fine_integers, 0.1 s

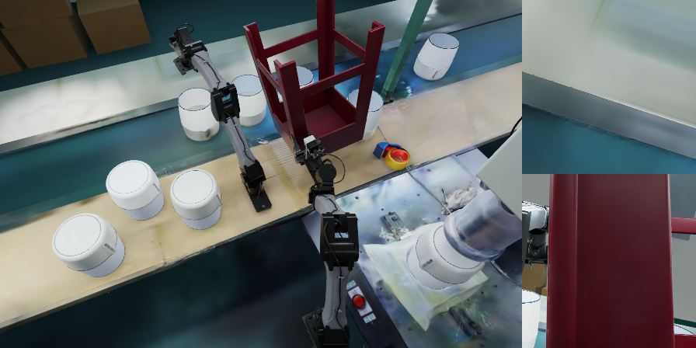R 167 293 1013, -8 91 40, 98 -1 21, 47. L -104 894 976, -12 71 -70, 95 29 13, 50. Camera -232 -342 1816, 21 54 -82, 93 -38 -1
16746,29278,101341,-7613,-10558,-14996,4743,-10423,89405,97641,-14196,-20304,-7422,4959

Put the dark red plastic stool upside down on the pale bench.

16859,28267,99133,-7505,-9781,-15501,248,-10419,89408,97625,-14198,-20306,-7421,4988
